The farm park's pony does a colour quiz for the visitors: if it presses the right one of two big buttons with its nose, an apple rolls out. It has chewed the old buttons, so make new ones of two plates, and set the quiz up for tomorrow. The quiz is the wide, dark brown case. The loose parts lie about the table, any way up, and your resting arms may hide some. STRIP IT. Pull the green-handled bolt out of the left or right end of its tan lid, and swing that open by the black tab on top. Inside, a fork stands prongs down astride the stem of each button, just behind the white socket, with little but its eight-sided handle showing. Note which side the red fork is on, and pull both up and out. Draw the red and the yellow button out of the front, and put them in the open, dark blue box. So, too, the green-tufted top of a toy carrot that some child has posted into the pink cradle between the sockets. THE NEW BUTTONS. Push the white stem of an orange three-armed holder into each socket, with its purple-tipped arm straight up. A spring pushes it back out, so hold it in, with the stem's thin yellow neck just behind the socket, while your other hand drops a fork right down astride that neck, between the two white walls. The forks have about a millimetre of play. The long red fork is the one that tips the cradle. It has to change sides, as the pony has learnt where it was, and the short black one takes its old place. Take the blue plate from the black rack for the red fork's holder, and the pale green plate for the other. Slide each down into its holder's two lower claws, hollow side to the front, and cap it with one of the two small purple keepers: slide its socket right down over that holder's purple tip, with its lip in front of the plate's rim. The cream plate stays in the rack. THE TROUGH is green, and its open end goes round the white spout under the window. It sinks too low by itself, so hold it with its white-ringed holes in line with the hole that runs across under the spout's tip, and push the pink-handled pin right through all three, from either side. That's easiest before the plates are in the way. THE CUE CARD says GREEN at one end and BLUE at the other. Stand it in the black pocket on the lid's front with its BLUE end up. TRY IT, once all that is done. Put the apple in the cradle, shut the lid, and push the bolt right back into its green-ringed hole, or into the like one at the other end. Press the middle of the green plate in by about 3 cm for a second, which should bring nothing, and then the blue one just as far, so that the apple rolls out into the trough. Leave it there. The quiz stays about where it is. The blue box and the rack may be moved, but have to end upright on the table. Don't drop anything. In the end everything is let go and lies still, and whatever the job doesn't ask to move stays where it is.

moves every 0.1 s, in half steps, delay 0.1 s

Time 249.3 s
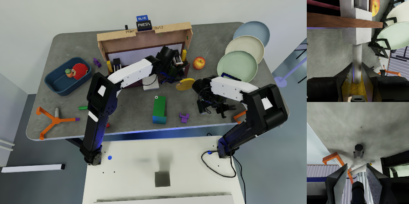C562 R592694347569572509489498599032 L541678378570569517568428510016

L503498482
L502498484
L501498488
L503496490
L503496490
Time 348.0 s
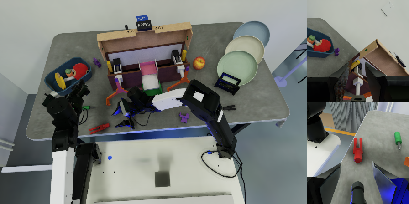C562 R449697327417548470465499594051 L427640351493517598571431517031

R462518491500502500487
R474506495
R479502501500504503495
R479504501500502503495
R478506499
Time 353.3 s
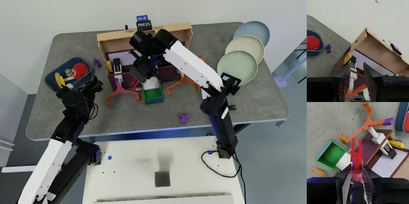C562 R487651367468592524427460555017 L444640357503520598581442509022

R529490547515490494490 L535496517499500512500
R526492542515488494490 L536496515500500513494
R531490549518484493490 L552496517498504516494
R541488564522482491490 L567502521495506519500
R533488546516488495490 L540500513497502513500
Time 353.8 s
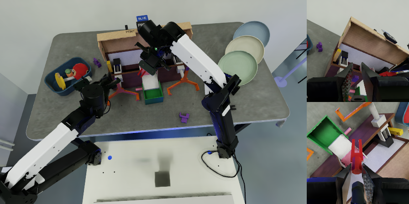C562 R495649381470589534420457542017 L458640361507524597588452506016

R529488537515486494490 L541502512499500514494
R533488543518482493490 L555502514498500516494
R545486557520482490490 L569506518497504518500
R531488539515488494490 L540504510499500512500
R530490530513486493490 L540506508500500513500
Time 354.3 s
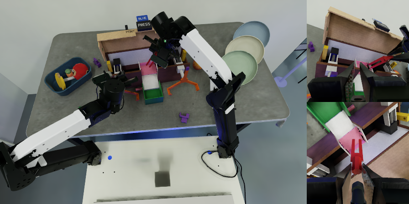C562 R504647392471586542415457529017 L471642364508527596593463503010

R535494530514482488490 L553510510499502514500
R548492542518480486490 L570516513498504519500
R532492527513486490490 L541510509499500512500
R531494519510486487490 L540512508501500511500
R537498514509482484490 L551518509500502513500
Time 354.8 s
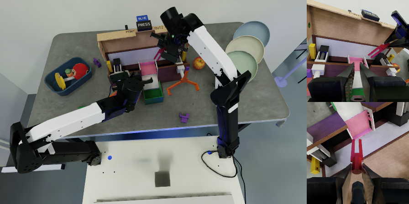C562 R511646399472584546409462515017 L483644366508529595596472500010

R550500520510480480490 L568528509499506517500
R536496515508486486490 L540516508500502510500
R530500507504486485490 L540518508501500508491
R535504504503484482490 L552524507501502511491
R548508504503482477490 L566538505501504516500
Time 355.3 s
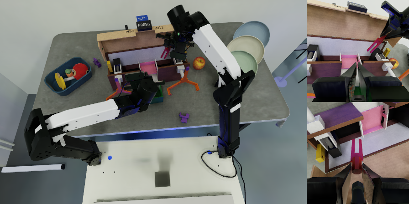C562 R519647402476585547404472502017 L497650367510530595598481495000

R536506502501488483490 L539524505500502510500
R527504498499488484490 L536524505502502507500
R525506494497488485490 L548530506504502508500
R529512495496486482490 L565544504501504511500
R524510495497490485490 L540528503501502508500
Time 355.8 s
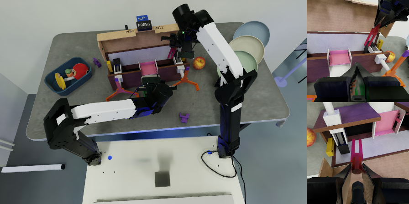C562 R526648403481587545402483492017 L510658368513531594599489490000

R520510497497492488490 L538526504502502507500
R521510496495492486490 L548534506504502508500
R522512494494490485490 L562548505503504510500
R518510496496494489490 L536532502502502507500
R516510495496494489490 L538528504504500505500
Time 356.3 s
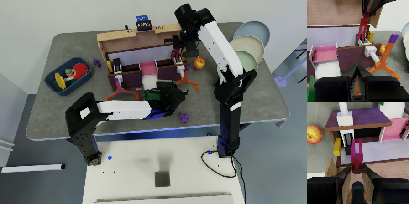C562 R530649403486589543401490487017 L521665368515531594599494486000

R516510495494492488490 L550532508505502506500
R515510494494492488490 L545536504504502508500
R516510492496494489490 L536532505504502505500
R513508493496496492490 L537524508505500504500
R512504494496496492490 L532526507
